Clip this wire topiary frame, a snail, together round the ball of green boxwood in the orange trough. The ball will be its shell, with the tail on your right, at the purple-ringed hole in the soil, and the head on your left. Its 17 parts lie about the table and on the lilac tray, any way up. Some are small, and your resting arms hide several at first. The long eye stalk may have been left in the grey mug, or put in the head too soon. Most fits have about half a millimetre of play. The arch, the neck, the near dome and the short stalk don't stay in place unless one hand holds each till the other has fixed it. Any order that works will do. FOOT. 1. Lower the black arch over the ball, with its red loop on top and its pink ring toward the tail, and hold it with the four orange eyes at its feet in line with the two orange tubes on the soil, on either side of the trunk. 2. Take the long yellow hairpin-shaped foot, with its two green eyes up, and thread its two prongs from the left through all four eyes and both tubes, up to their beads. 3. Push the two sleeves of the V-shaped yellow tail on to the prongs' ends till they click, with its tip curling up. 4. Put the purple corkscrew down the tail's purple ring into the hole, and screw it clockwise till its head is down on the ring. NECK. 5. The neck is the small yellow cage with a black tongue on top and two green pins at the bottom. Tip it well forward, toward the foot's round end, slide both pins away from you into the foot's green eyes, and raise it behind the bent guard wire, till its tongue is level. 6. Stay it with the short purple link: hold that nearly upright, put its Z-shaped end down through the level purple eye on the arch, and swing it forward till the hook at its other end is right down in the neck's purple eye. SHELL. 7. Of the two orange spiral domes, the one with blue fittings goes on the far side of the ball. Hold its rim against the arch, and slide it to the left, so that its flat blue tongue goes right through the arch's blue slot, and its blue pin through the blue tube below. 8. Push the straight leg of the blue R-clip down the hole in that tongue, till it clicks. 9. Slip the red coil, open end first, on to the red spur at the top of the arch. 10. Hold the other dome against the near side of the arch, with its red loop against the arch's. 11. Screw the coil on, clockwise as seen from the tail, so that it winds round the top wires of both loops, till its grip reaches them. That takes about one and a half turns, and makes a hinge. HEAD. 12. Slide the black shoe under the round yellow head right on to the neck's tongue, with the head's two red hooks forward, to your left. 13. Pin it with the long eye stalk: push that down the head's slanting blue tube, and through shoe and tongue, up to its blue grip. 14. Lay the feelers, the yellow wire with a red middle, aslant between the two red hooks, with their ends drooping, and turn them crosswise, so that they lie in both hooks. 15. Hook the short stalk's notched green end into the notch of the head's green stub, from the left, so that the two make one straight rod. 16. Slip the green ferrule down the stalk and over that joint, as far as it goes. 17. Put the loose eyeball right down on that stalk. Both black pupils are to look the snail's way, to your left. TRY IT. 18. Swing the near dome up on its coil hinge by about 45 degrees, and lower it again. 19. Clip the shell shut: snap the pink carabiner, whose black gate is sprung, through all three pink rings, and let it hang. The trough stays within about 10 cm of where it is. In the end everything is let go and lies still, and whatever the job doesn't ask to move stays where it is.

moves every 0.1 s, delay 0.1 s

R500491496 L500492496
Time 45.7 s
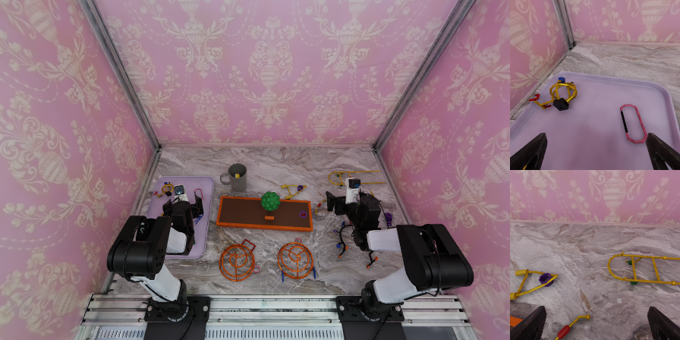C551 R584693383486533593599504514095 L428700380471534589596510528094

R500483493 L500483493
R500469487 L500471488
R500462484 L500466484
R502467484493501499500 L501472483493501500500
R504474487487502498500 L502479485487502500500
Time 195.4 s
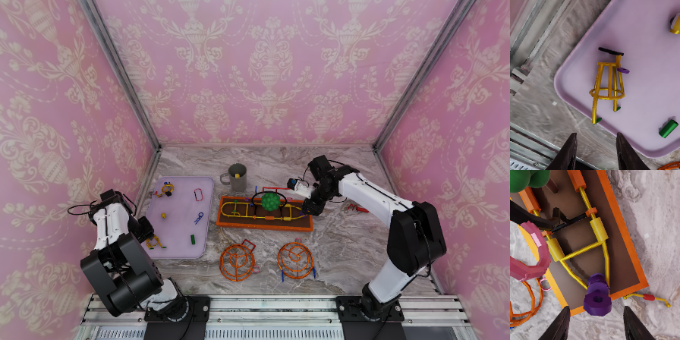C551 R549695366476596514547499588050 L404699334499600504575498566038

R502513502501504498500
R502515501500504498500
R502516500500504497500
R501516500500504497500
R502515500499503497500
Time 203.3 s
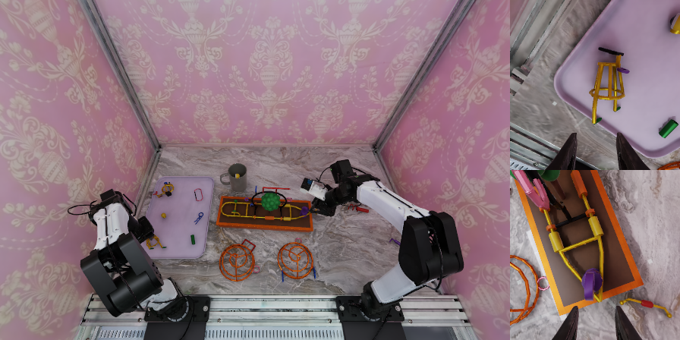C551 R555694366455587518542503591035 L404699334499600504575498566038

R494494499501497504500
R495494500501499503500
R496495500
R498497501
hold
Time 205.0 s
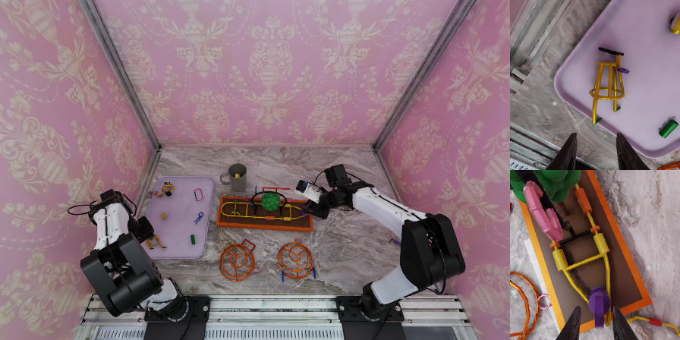C551 R549696366451584523544501590030 L404699334499600504575498566038

R501509503501503497500
R502508502500502497500
R503508501500502497500
R503508500499502497500
R503508500499502497500
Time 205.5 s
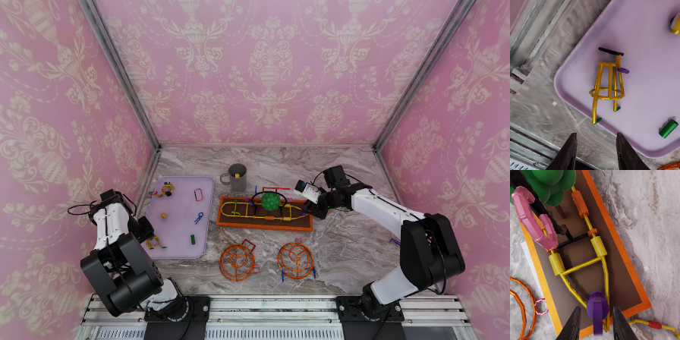C551 R548697366451583526546499589030 L404699334499600504575498566038

R503507500
R502506500
R501505499
R500504499
R500503499
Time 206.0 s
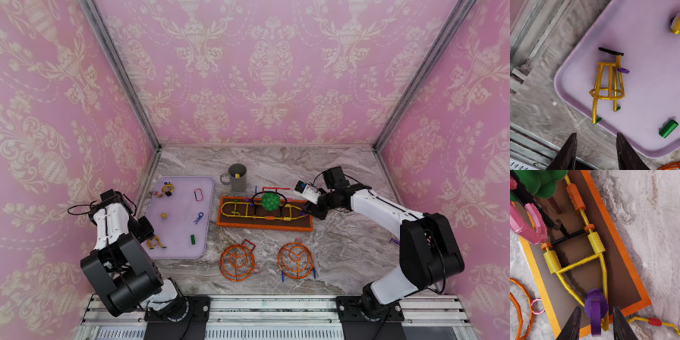C551 R549698367453584526547498588030 L404699334499600504575498566038

hold
hold
R500500500500499500470
R500500500500499500470
R500500500500499500489
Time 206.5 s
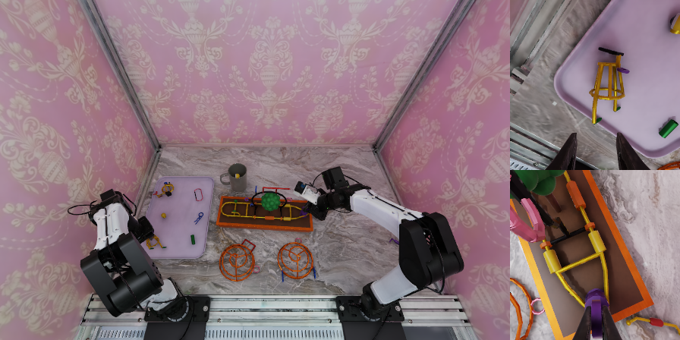C551 R549699366454585526547499588011 L404699334499600504575498566038

R500499500500500500493
R500500500500500500493
R500499500500500501493
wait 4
R499500500499510499493
R499500501497520498493
R501501502497532498493
R502501502497539498493
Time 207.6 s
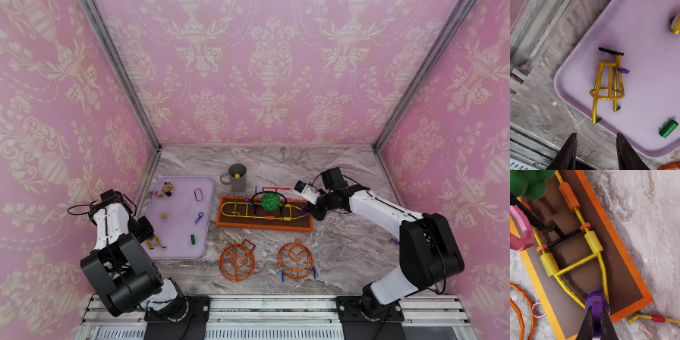C551 R549699367456585528552499585008 L404699334499600504575498566038

R503501502498544499493
R504501503498547501493
R505502502498549502493
R505502501498550502493
R506502500499550502493
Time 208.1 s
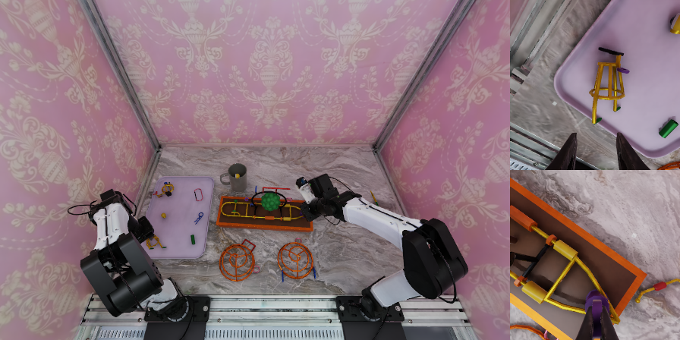C551 R549699367479587544588498547008 L404699334499600504575498566038

R506502501499550502493
R506502501499550502493
R506502500499550502493
R506502500500546502493
R506502499500542502493
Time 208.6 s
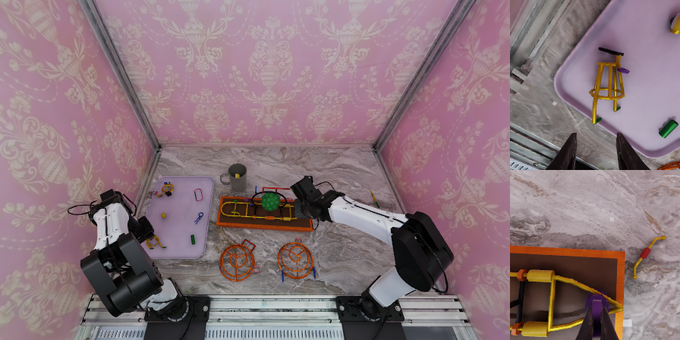C551 R549699367503587549600498498008 L404699334499600504575498566038

R505502499501530502493
R504502499501519501493
R503502499501511501493
R503502499500506500493
R502502500500504499493
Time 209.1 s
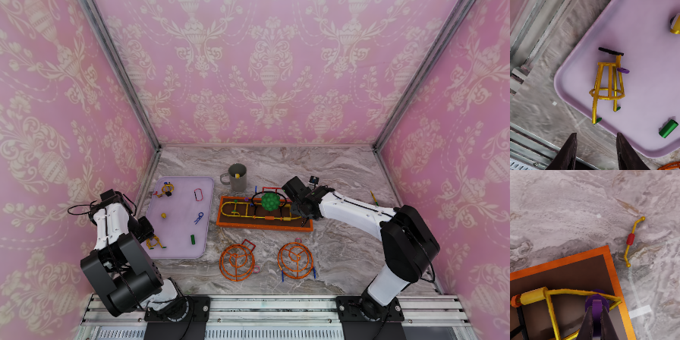C551 R550699367517587546594501465008 L404699334499600504575498566038

R502502500500503498493
R502501500
R502501500
R502501500
R502501500
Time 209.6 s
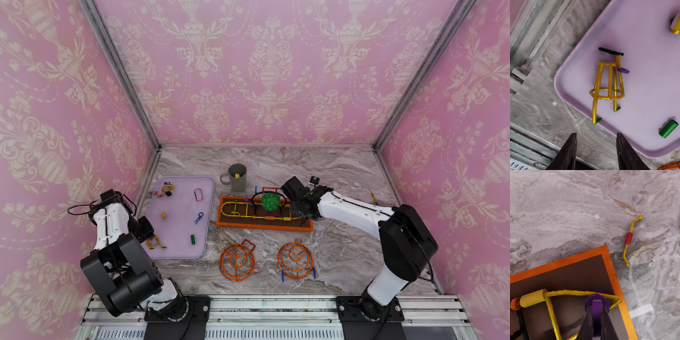C551 R550699367519587546592500462008 L404699334499600504575498566038

R502501500
R502501500
R502501500
R502501500499500499522 L498512501500500501491
R501501499499500500522 L497522502500500501491
R500501499499499500517 L497524501500500501495
R498488497 L496523502
R496482495 L495518504
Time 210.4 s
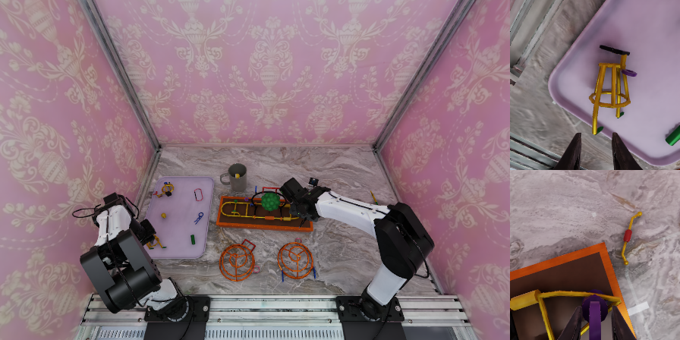C551 R550701367520588544592497462028 L404703333500600503575498566029

R496478494502500502500 L495517505
R495476496504500503500 L496514503
R494474498504500504500 L497509502
R495475499504501503500 L497504501
R495476499504501503500 L498503501
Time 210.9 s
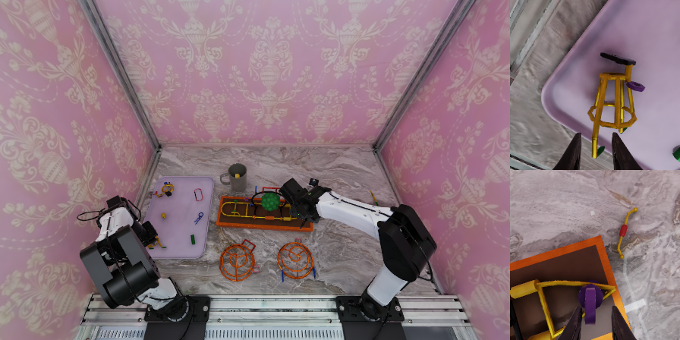C551 R550699364521588542593496462028 L404708334499600504575498566029

R495476498504501503500 L499503500
R496476498504501503500 L499503500
R497477499505501503500 L499503499
R497479501505500503500 L499502498
R498482502505500503500
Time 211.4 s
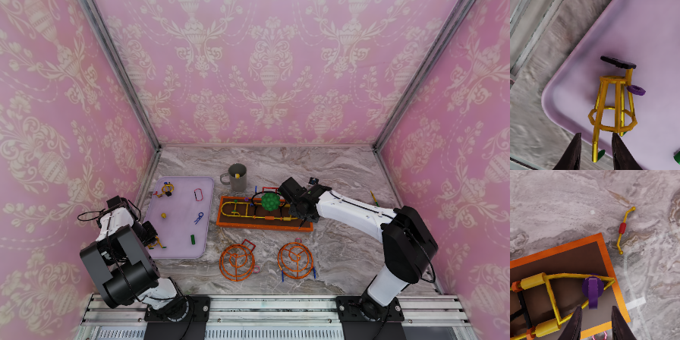C551 R549696363521589542592496462028 L403709335498600505575498566029

R498483503505500502500
R498484503505500502500
R498484503505500502500
R499485504504501502500
R499489504503501501500
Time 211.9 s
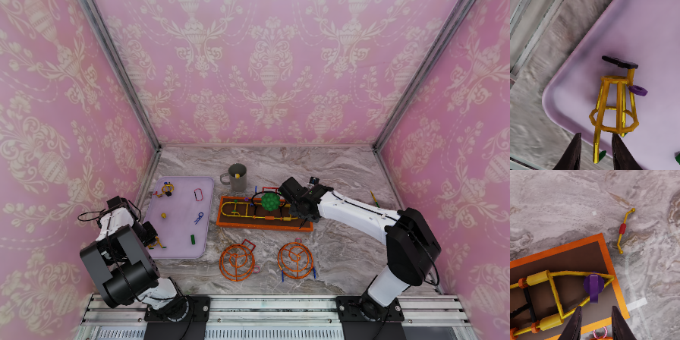C551 R548694362520588543593498462028 L403709335498600505575498566029

R500496502
hold
R501502499
R501502499
R501502499
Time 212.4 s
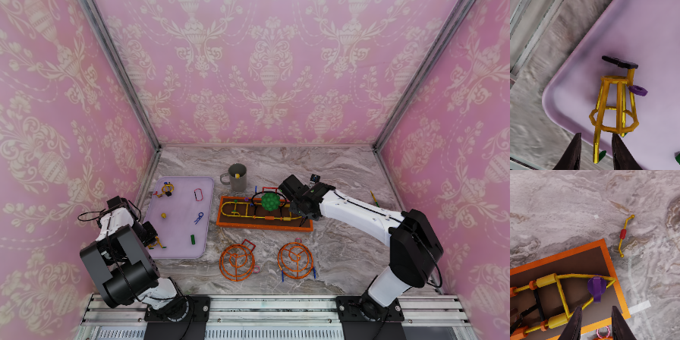C551 R548691363519587545592500461028 L403709335498600505575498566029

R500502499
R500502499
R500502499
hold
R500502499
R501502499
L501500500499500500471
L501500500499500500471
L501491499499500500490
L501481498
L501474498
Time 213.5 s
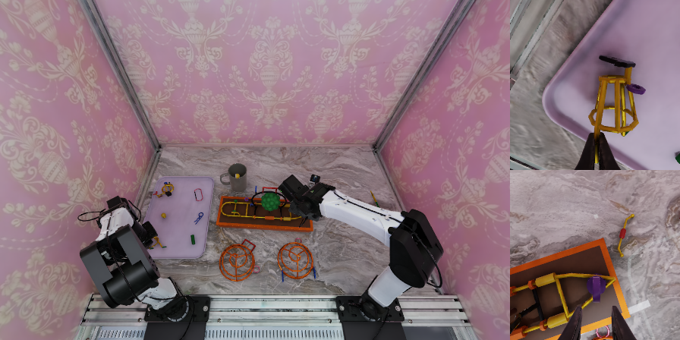C551 R548691363519587545592499461028 L403709335498600504575499566005

L499468501
L498474502
L499482501
L500489500
L499491501
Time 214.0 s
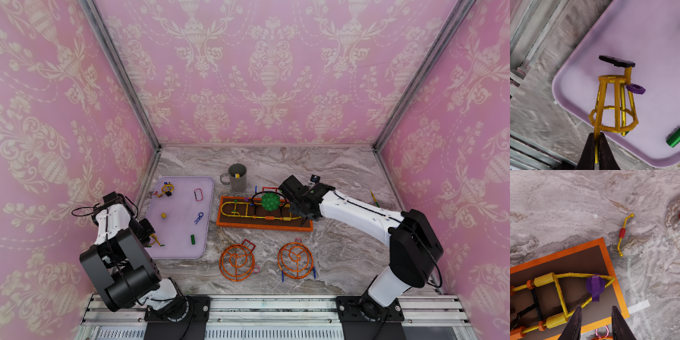C551 R548692363520587545592499461028 L404703334499600502575499566005

L498491503
L497491504
L497491504
L498494503
L499497502
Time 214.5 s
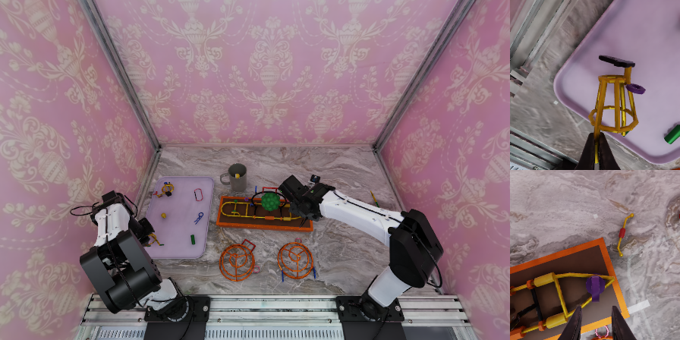C551 R548692363520587545592499461028 L403701334498600503575499566005

hold
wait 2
R505493491501500502505 L503500514506498500496
R512486482502500503505 L507499528512496500496
R521478468503500505509 L516495548521492498496
R526471459505500507506 L524491564529490496496
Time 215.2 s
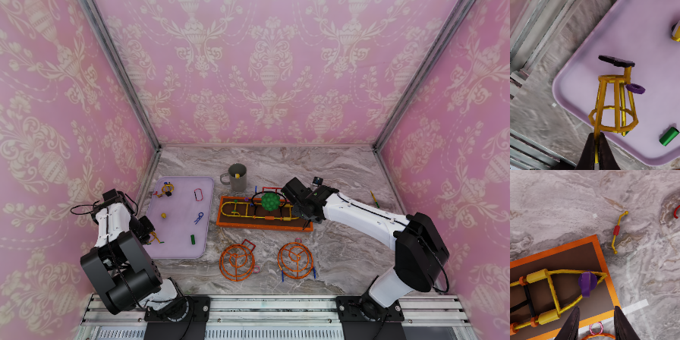C551 R551690360519587545592500461034 L404700337497600507574497567005

R526475455505500508507 L535485572535489490496
R525481456505500509500 L542482574537489485496
R495481478509499515507 L549476570536490480496
R467478498514498522505 L554470567536492476496
R441471513517497528506 L559463560534496473496
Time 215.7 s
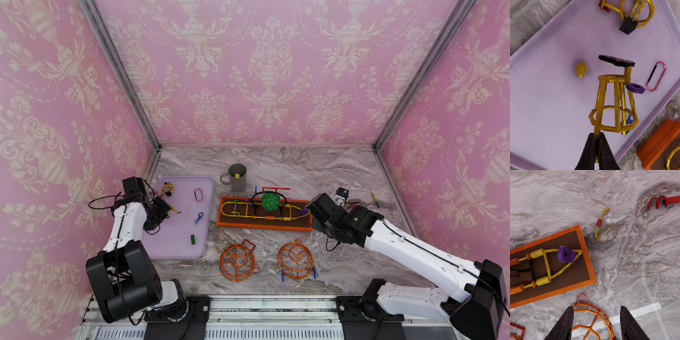C551 R558680345506583556592517464045 L418694361505590543565464567005

R429465520518497533500 L563458554532499471496
R425454519519496537506 L567453544529503468496
R423447517518496539500 L570450536527506467496
R423437511517495542500 L573447525524509465496
R424430507516494544500 L575445517522512465496
